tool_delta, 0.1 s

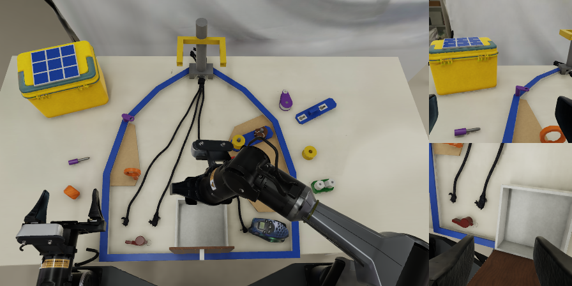R -1 634 172, -33 94 7, 94 32 8, 49. L -288 655 171, -6 9 99, 100 3 5, 99. Camera 857, 4 90 42, 100 -5 0

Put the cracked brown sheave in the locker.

R535510506497503497501
